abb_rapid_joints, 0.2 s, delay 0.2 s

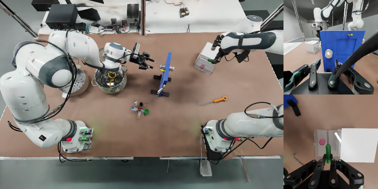R joints -5 1 2 -135 0 136 -61, 504 -550 177, -1 0 -100, 87 -49 -1, 17. L joints -37 34 0 -104 -97 119 136, 463 -57 205, -20 -94 -28, -98 21 0, 56. Camera -51 22 935, 35 1 -94, 0 -100 -1
T_ROB_R: MoveAbsJ [-5.1,1.2,1.6,-134.7,-0.4,136.4,-61.4], vmax, fine, tool0;
T_ROB_R: g_MoveTo 17.4;
T_ROB_L: MoveAbsJ [-36.7,33.9,-0.2,-103.9,-97.4,118.9,136.3], vmax, fine, tool0;
T_ROB_L: g_MoveTo 55.8;

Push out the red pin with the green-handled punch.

T_ROB_R: MoveAbsJ [-5.4,2.0,1.3,-133.9,-0.4,136.3,-60.0], vmax, fine, tool0;
T_ROB_R: g_MoveTo 0.0;
T_ROB_L: g_MoveTo 56.2;
